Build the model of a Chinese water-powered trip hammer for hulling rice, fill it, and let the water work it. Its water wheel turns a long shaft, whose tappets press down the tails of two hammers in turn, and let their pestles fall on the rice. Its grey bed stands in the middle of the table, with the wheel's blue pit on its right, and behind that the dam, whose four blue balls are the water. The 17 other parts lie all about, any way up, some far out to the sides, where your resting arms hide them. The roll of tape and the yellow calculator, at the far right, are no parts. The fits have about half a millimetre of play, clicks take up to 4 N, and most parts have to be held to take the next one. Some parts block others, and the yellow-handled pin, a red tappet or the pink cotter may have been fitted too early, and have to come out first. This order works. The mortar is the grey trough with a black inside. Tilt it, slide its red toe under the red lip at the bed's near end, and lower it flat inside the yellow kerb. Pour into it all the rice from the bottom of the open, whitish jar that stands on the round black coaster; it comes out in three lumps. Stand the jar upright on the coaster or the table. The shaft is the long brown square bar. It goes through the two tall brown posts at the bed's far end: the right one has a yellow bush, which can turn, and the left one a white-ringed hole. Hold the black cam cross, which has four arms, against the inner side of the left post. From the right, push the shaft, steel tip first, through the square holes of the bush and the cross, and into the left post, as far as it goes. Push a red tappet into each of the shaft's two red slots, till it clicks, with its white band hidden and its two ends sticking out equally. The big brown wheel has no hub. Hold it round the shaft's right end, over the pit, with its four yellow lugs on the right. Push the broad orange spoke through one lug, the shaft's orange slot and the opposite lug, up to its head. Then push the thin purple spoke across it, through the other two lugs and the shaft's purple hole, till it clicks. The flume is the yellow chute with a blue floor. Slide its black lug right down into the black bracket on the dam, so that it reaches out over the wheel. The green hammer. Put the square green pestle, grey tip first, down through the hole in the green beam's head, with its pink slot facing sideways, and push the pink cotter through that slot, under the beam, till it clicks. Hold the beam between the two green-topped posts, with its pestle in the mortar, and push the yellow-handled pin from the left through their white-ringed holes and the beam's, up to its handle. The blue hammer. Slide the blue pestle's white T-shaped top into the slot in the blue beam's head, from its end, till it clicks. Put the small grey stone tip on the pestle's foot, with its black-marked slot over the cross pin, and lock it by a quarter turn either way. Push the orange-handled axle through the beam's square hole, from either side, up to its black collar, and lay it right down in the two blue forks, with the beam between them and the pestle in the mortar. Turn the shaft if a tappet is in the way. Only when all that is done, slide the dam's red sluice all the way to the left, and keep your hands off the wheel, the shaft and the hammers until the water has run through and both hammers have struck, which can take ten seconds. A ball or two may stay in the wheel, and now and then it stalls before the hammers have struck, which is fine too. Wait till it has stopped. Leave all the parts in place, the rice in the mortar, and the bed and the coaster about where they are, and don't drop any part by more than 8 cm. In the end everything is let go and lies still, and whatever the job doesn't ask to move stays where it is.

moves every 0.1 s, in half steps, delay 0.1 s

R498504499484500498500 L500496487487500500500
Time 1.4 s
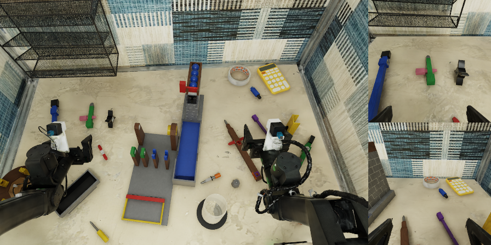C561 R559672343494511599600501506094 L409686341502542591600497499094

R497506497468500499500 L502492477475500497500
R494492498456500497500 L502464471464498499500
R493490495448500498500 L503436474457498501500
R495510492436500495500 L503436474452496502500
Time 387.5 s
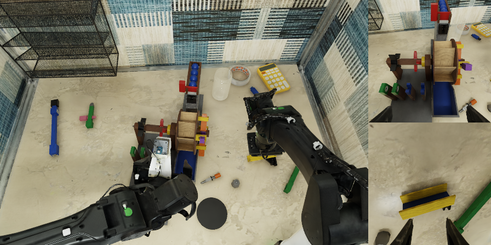C561 R563690328521598507598480494043 L487657309510556582599500488094

R488496508517560523500
R489496507517560523500
R492496505519562524500
R492494505519562524500
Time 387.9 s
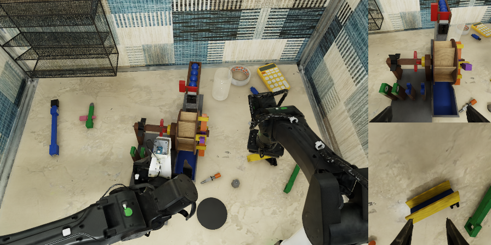C561 R562691328515599507594488467043 L487657309510556582599500488094

R491490507521560525500
R490484511523560524500
R490484511523560524500
R490484511523560524500
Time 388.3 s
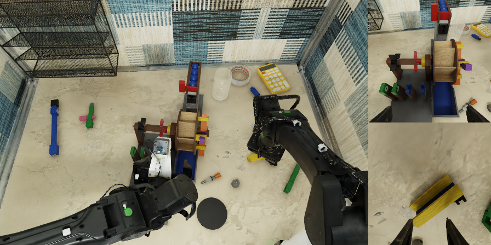C561 R562692327509599509582498443043 L487657309510556582599500488094

R491486512521560525500
R491486512521560525500
R491484512521560523500
R491484512521560523500
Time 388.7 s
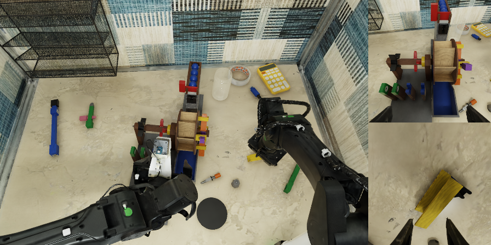C561 R561693327504599513564507423043 L487657309510556582599500488094

R493482514523560524500
R493484514523560524500
R495484513523560524500
R494484515521560523500
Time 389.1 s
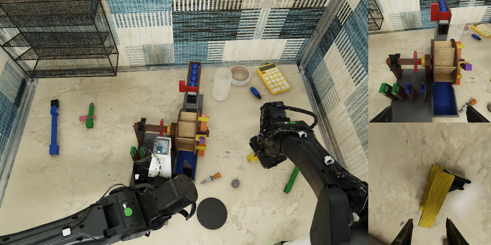C561 R561693326501598518541516410043 L487657309510556582599500488094

R493484514520552522500
R493484512518544520500
R494484511516532514500
R496482511513520511500
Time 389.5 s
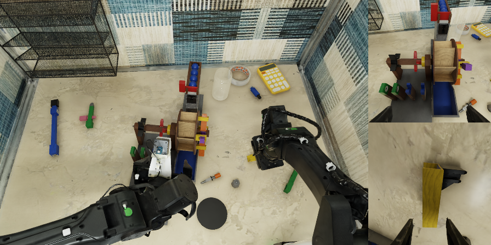C561 R560694326499597522518522404043 L487657309510556582599500488094

R497480514512512507500
R498482512511508506500
R498482510511506506500
R497482509511506506500
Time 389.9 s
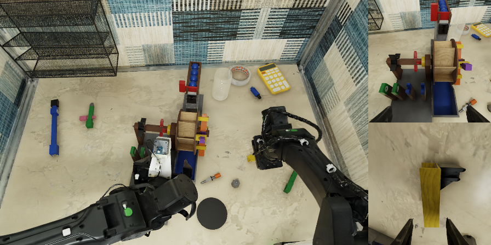C561 R560694326498597524513524404043 L487657309510556582599500488094

R497484508509504505500
R500492504
hold
hold
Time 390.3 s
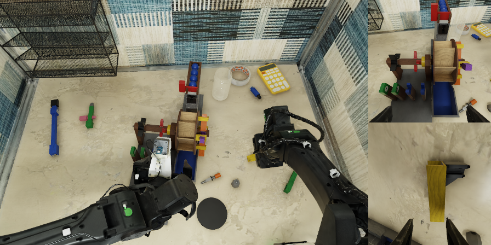C561 R560692327496596528510528405043 L487657309510556582599500488094

hold
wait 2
R502516505501494498500
R507530511503492499500
R508538514504488500500
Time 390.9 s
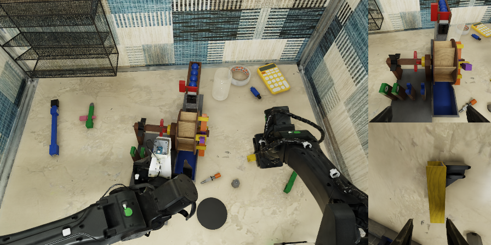C561 R560692328496596529510529405043 L487657309510556582599500488094

R507536515503488499500
R502534511501488498500
R499530508499492497500
R499530502496494499500
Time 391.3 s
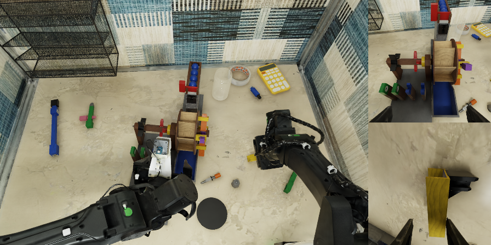C561 R561696329495595531512531406043 L487657309510556582599500488094

R501530498494494498500
R500530496494494500500
R500530494492494499500
R500526496494496500500
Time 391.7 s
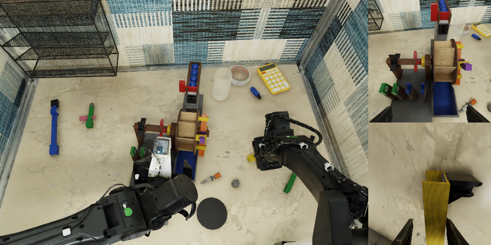C561 R561699329495595530513530406043 L487657309510556582599500488094

R501520498494496498500
R501516498496496499500
R501514498496496499500
R501514498494496498500
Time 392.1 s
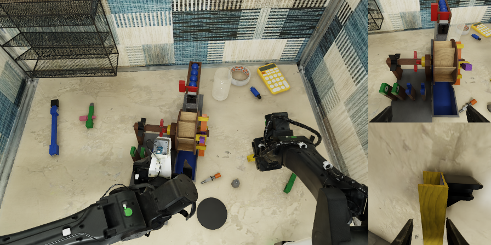C561 R561700329494595529513530405043 L487657309510556582599500488094

R501516496494496498500
R501512496
R501504498
hold
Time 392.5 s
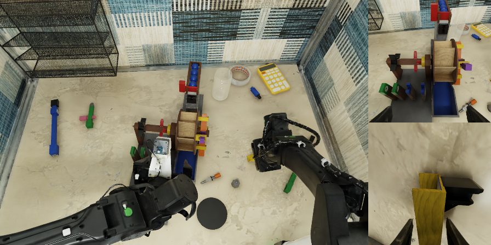C561 R561702328494596527515528405043 L487657309510556582599500488094

R500500500500500500460
R500500500500500500460
R500500500500500500479
R500500500500500500480
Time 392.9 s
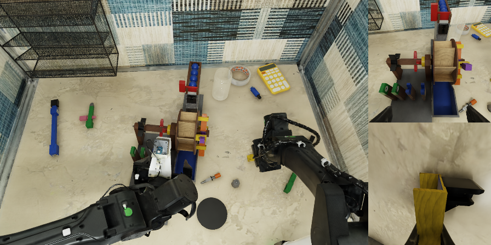C561 R561702328494596527515528405021 L487657309510556582599500488094

R500500500500500500480
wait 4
R500470496498500499490
R500442489496500500490
R480410503507490509490
R461386518522480517490
R445390522532472523490
R437406521533466527490
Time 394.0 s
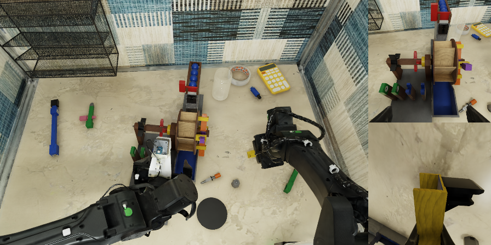C561 R559692329489595530519531407021 L487657309510556582599500488094

R431420519532464529490
R430422523534462530490
R428416527538462531490
R425408530541460532490
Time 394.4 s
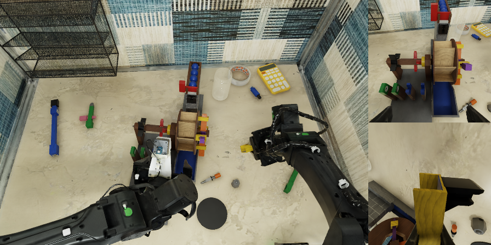C561 R551684330473589537527544414021 L487657309510556582599500488094

R422404531544460531490
R422402531546460532490
R422398533548460533490
R424396532548458533490
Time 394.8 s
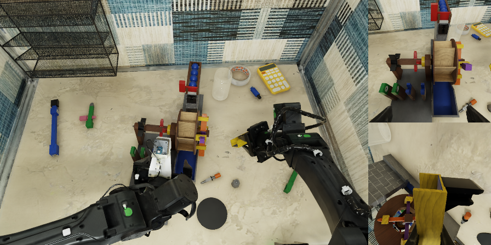C561 R542676333454578543532559426021 L487657309510556582599500488094

R422398531550458533490
R422398531550458533490
R421402528551458534490
R423406529549458535490
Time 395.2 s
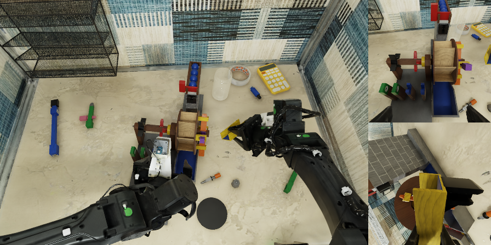C561 R533668336437563545534575443021 L487657309510556582599500488094

R424414527549458535490
R425422524547458534490
R424422521547458534490
R425422517547456534490
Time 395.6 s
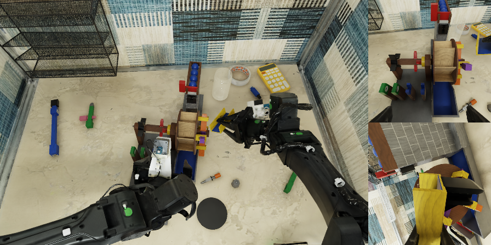C561 R524661340421545542529588462021 L487657309510556582599500488094

R427424513547456534490
R429422512547458534490
R430416510547458534490
R431412508549458535490
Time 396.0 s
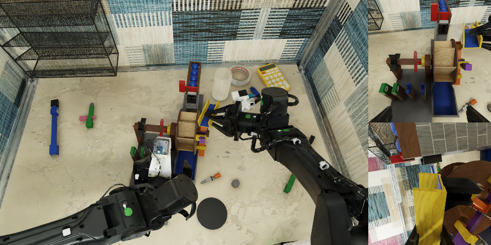C561 R514657343409527532521596480021 L487657309510556582599500488094

R434412510549460535490
R442412508550462531490
R456418503546468526490
R472436500535478520490
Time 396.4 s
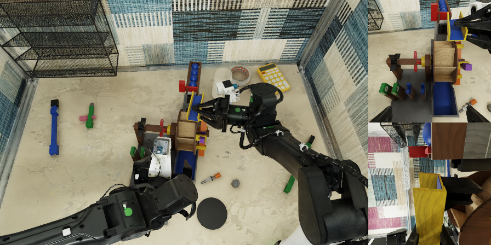C561 R505652346403510520509600497021 L487657309510556582599500488094

R485454499526486512490
R489472500516490508490
R491480501513492505490
R492484504511492504490
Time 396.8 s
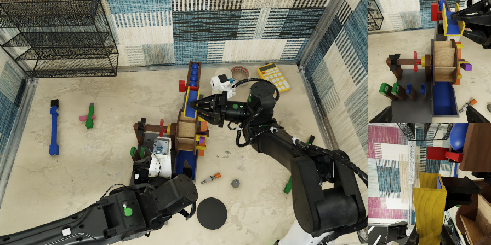C561 R504650347401503516504600504021 L487657309510556582599500488094

R492486505511494504490
R493486506509494503490
R494484504509496503490
R495482502508496503490
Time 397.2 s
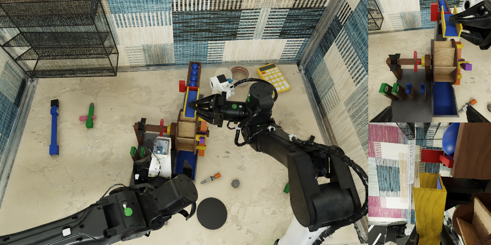C561 R503651348401503514503600505021 L487657309510556582599500488094

R493482502508496503490
R494482500508496503490
R494482500508496503490
R494482500508496503490
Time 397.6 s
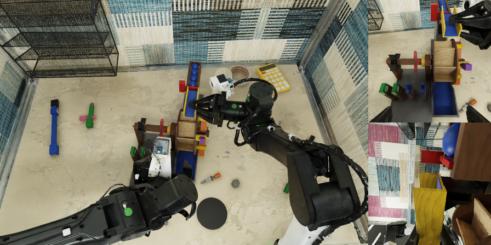C561 R503652348401502514503600506021 L487657309510556582599500488094

R496482500508496503490
R496484499506498502490
R496490499
R497496497
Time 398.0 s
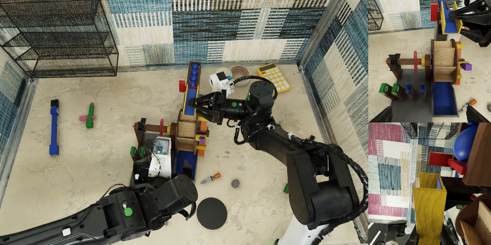C561 R503650348401501513502600508021 L487657309510556582599500488094

hold
hold
hold
hold
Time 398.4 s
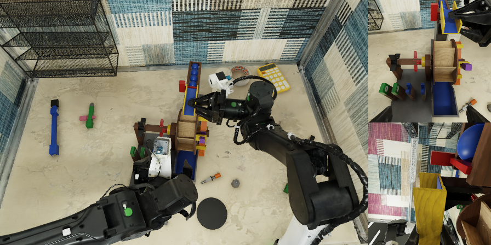C561 R503649348401501513502600508021 L487657309510556582599500488094

hold
R500504504500498500490
R502510507
R501510509
R502510507
R502508505
R502504505
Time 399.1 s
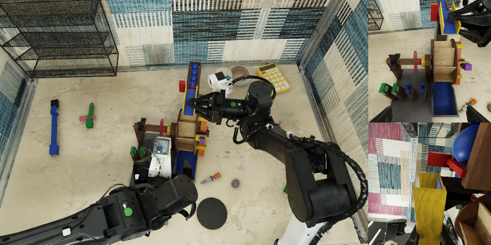C561 R503650348401501512502600509021 L487657309510556582599500488094

R502504505
R502504505
R502504505
R501504503
hold
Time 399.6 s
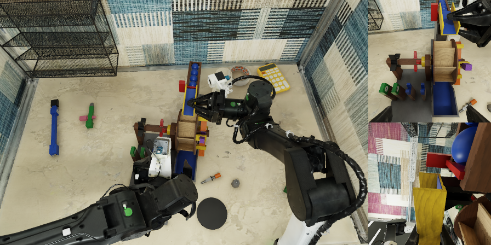C561 R502651349401501512502600509021 L487657309510556582599500488094

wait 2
R504502501
R505504504
R505504504
R503504503
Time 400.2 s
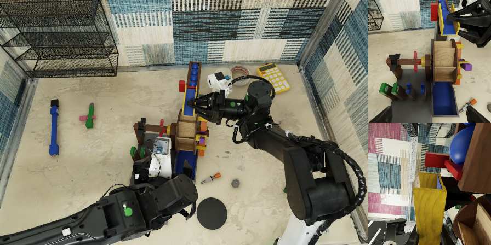C561 R502651349401501511502600509021 L487657309510556582599500488094

R504500501
R504500501
R504500501
R504500501
R504500501
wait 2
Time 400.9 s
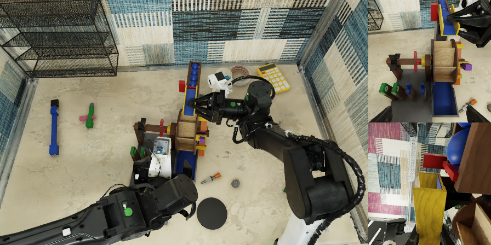C561 R503651349401501511502600509021 L487657309510556582599500488094

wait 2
R502502501
R502502501
R502502501
hold
R502508501
R500512500
R500518500
R500520500
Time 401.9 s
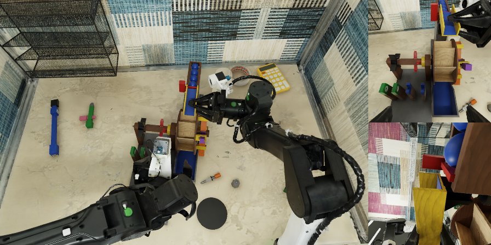C561 R503652349401501511502600509021 L487657309510556582599500488094

R500518500
R501516498
R501512498
R501512498
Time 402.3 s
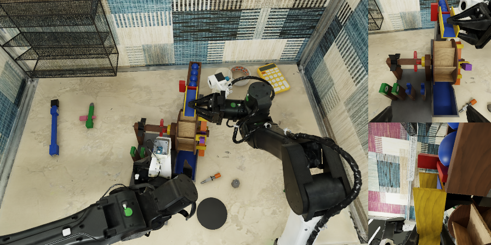C561 R503653349401500510501600510021 L487657309510556582599500488094

R501512498
R501512498
R501510498
R500508500
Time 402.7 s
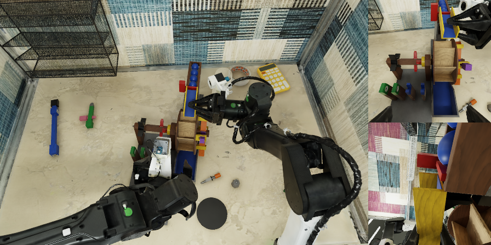C561 R503653349401500511501599510021 L487657309510556582599500488094

R500508500
R500506500
R500506500
R500506500
R500506500
R500506500
R500506500
R500504500
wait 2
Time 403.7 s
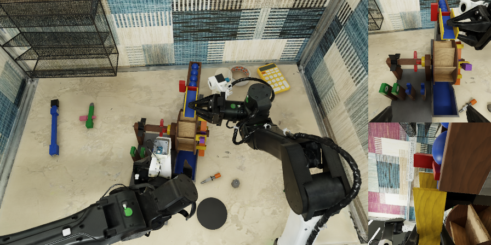C561 R503654349401500511502600509021 L487657309510556582599500488094

hold
R498508499494500498490
R493516502492500497490
R494520500491500497490
R496522500492500499490
R496520499494500500490
